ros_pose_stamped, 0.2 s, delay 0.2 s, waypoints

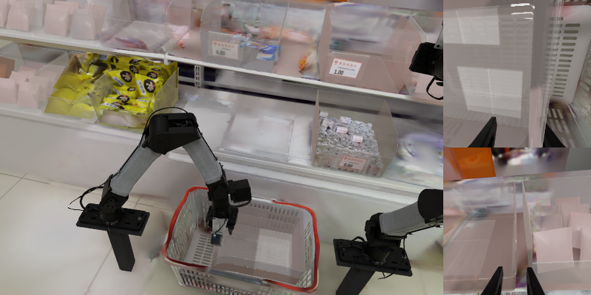R 260 -412 816, 97 -10 -23, -12 -99 -7, 28. L 90 51 188, -6 -15 -99, 7 99 -15, 44. Camera -555 11 1118, 76 8 -64, 14 -99 4
right_pose: {position: {x: 0.2601, y: -0.4117, z: 0.8165}, orientation: {x: 0.781, y: -0.068, z: 0.621, w: 0.007}}
right_gripper: {position: 0.0279}
left_pose: {position: {x: 0.0901, y: 0.0507, z: 0.1876}, orientation: {x: -0.036, y: -0.996, z: 0.074, w: 0.025}}
left_gripper: {position: 0.0440}

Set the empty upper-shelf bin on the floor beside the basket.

right_pose: {position: {x: 0.3316, y: -0.4135, z: 0.8051}, orientation: {x: 0.776, y: -0.048, z: 0.629, w: -0.004}}
right_gripper: {position: 0.0190}
left_pose: {position: {x: 0.0821, y: 0.0703, z: 0.2300}, orientation: {x: -0.031, y: -0.998, z: 0.034, w: 0.037}}
left_gripper: {position: 0.0463}
